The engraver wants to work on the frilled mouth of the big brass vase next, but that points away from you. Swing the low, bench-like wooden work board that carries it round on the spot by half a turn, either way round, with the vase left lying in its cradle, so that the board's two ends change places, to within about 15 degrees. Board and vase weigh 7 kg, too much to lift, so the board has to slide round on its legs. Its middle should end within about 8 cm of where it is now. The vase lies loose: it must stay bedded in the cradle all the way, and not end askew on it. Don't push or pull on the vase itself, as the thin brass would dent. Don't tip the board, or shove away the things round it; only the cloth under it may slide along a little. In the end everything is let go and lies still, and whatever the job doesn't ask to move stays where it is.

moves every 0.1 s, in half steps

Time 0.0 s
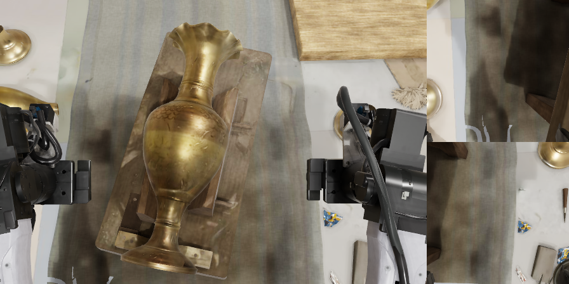C563 R556662321498588547600503501092 L440667320501590544600499501092

R495506516501500510478 L508484479506496501482
R490510531505502519478 L516468458510494504482
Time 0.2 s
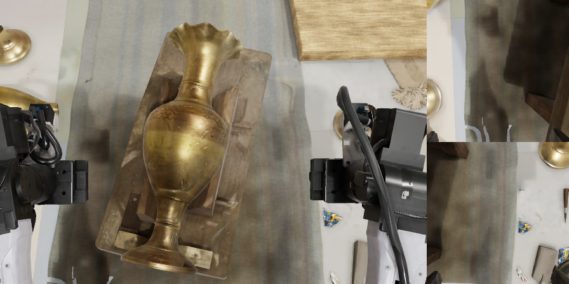C563 R556662322496588547600504501076 L441666320501590544600499501079

R484516544505502529490 L526454436517492503473
R484518549504502535500 L528446425521488504481
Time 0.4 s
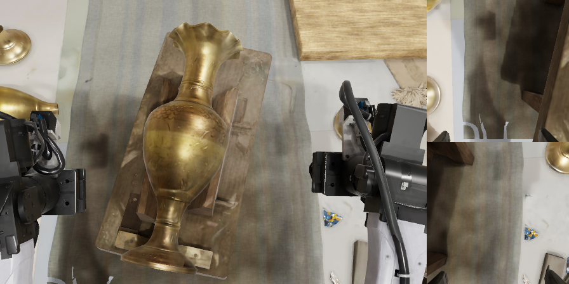C563 R555664325491587548600510501071 L444662315500587549600499501060

R482514548505502538500 L525452426521488504491
R479512548506502539500 L528458432519488500481
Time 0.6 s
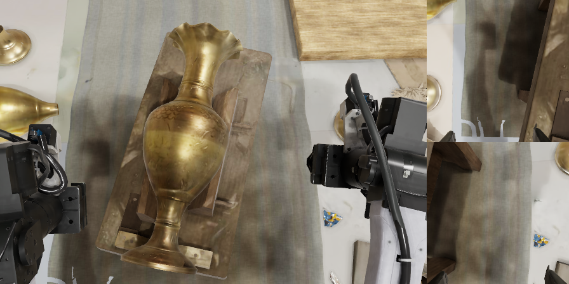C563 R554666329484586549598518500071 L447658309499584555600500502051

R477512549508502540500 L532462437521488497481
R479510546506502539500 L532462445520488494491
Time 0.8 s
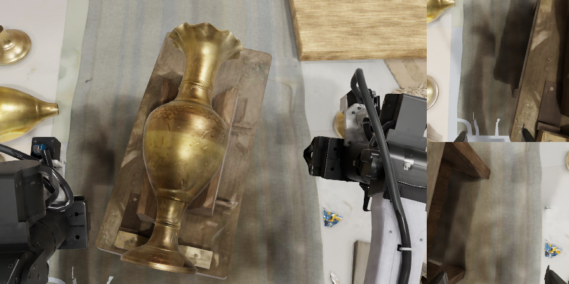C563 R553667333477583551597526500071 L451654304500581559600499502038

R478512550506502544500 L539458452522490488481
R477512556505502548500 L547456463522492483481
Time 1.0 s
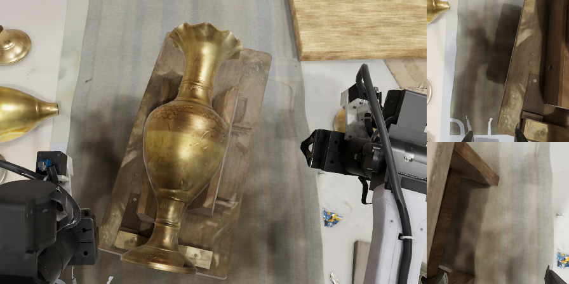C563 R552668338470579553594535500071 L456652300503578563600496500024

R480510544504502540500 L532460480519490484491
R477510545503500544500 L535456486519490481481
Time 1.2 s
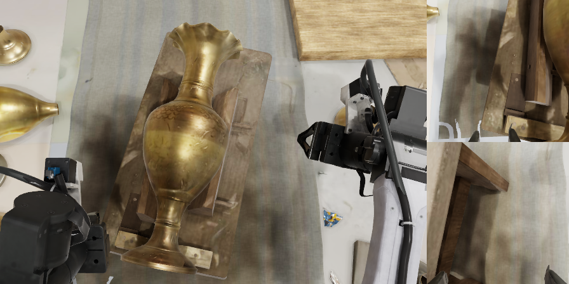C563 R551670341463576554590543500071 L460649299507575566600492498012

R477506552507500546500 L544452490518494478481
R483504539504500540500 L531460491514494481500
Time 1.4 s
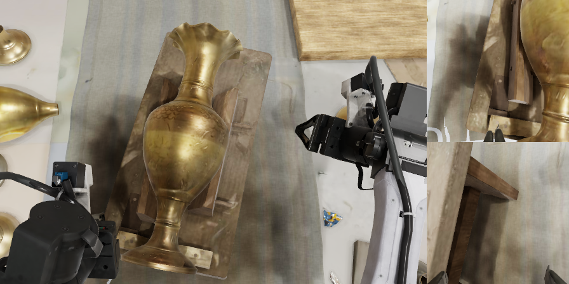C563 R550671346457571556586551501071 L465646297513572568599487495000

R481510538500500542500 L532462494513490480500
R480506547503500544500 L549462497511496479500
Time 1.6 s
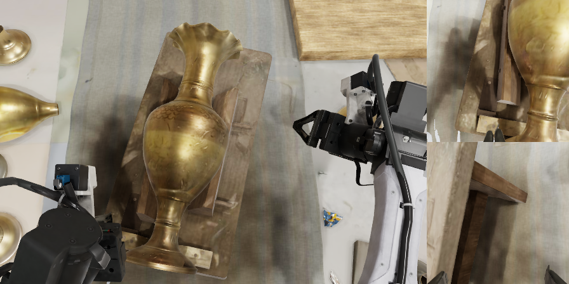C563 R549671349451566557581558502071 L469644296518569570598482492000

R482504541502500539500 L540466499510494480500
R482510536498498541500 L541472502507490481500
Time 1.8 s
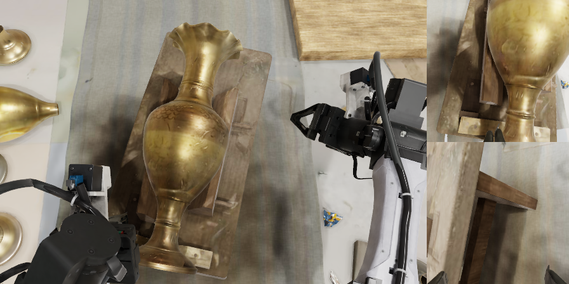C563 R548673353445561557576565502071 L475642296522568570597478490000

R482504541502498542500 L553470502507492481500
R485504540502498539500 L552472504506492483500
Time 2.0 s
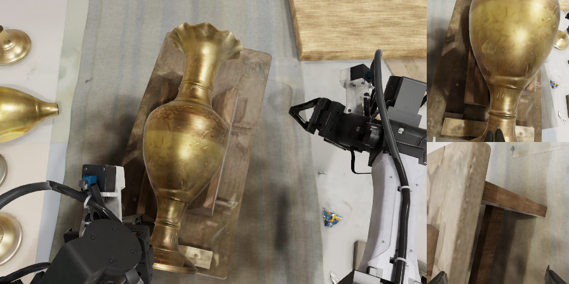C563 R547673357441555558570571504071 L480641296526567569596475488000

R482508536498496541500 L555482506505488484500
R481506538497496543500 L562488503504486486500
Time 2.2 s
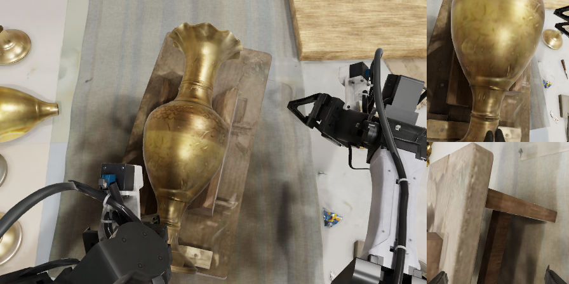C563 R547674360436550559564576506071 L487641295528567568595473488000

R481506538497494543500 L563488501504486486500
R479508538494494543500 L562496503506482487500
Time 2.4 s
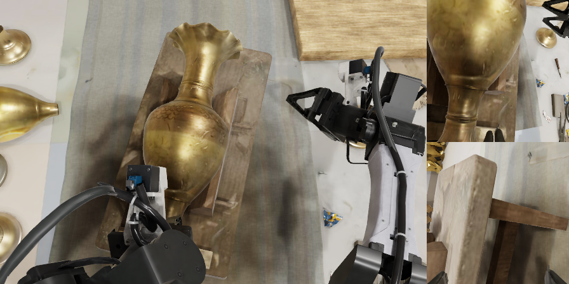C563 R546675364432543559557582507071 L494642295528568568595472488000

R477508540494492543500 L563508504504480490500
R478508536493492542500 L559508504505478492500
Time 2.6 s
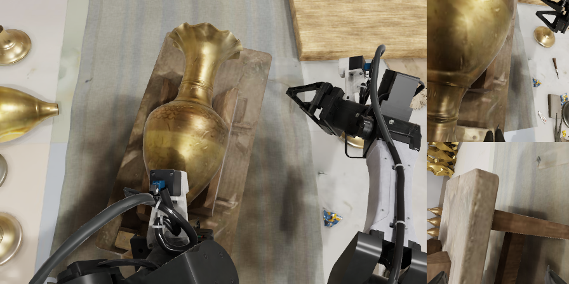C563 R546676369428536559550586508071 L500644294527568568595472491000

R476510535490490543500 L558520505504476493500
R473510535490486543500 L556528504505474496500
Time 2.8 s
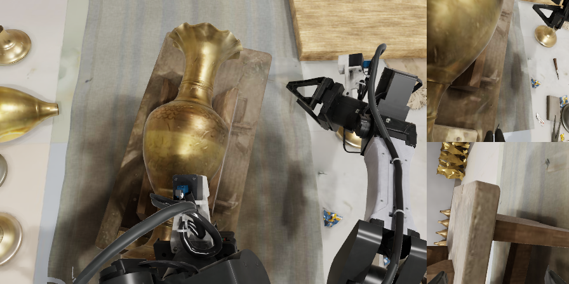C563 R545676372424530558543590510071 L506647294524569568596472494000

R470510533488486542500 L552530504505474496500
R472510530487484539500 L546544505506474499500
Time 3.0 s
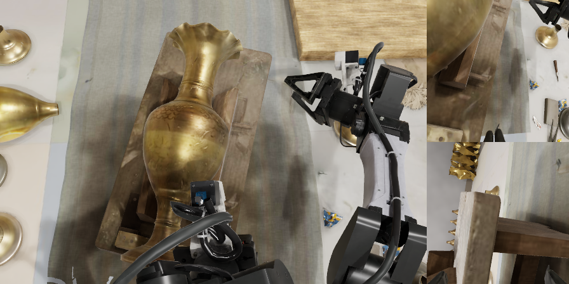C563 R544677376421523557535593511071 L511651294521569569596472499000

R473508525486484538500 L542556505505472503500
R474508524485484535500 L537560504505474503500
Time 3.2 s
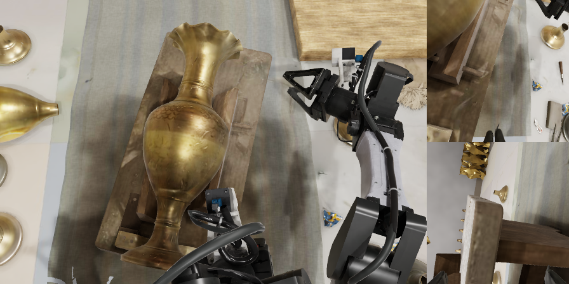C563 R543678379418517555528595512071 L515656293515570570597474504000

R476510520482482533500 L532566506506472506500
R477512519478482531500 L526570507506472506500
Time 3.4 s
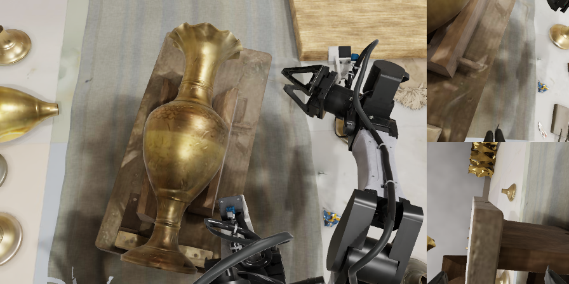C563 R542679381415512552520597511071 L517662293509571570597478510000

R478508520483482527500 L524568508507472507500
R480498521485482524500 L516572508507474507500
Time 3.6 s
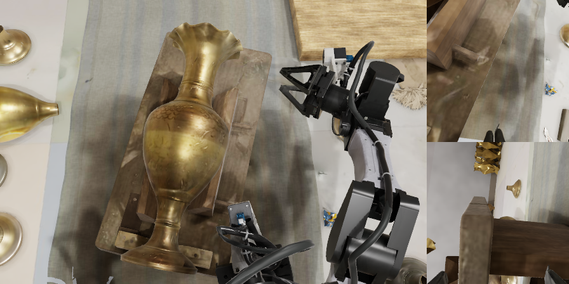C563 R541681383414509549515598509071 L519667294504571570597480515000

R482492517487484520500 L509568508507476507500
R484490514489484517500 L503560507508478505500
